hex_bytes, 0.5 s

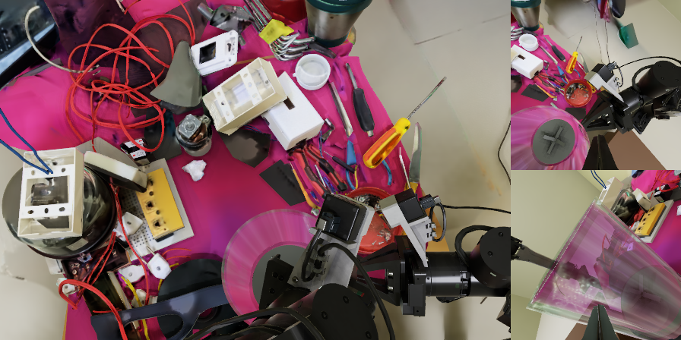R 127 660 71, -98 18 2, 16 79 59, 0. L 98 509 60, 56 64 52, 81 -32 -48, 0. Camera 863, 0 95 31, 100 0 0

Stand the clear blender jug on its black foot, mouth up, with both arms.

800800800800800800FFF801800803800800800FFF
